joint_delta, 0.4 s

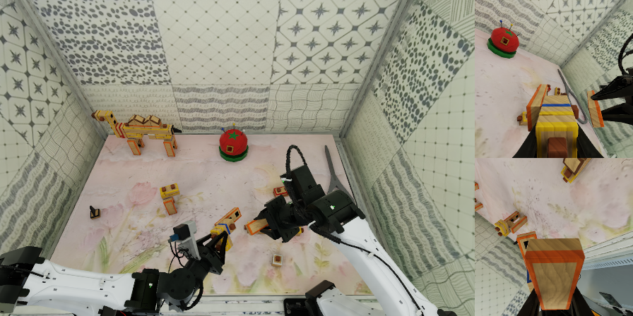R joints 29 60 70 -69 -25 89, 175 -131 242, 18 59 -79, -75 -43 -50, 31. L joints -90 72 36 24 -59 -48, 148 -21 228, 86 -50 -13, -33 -71 62, 31. Camera -107 -68 869, 63 0 -77, -1 -100 0

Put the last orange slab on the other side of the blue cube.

R557490525527492516469 L493502496495485504469
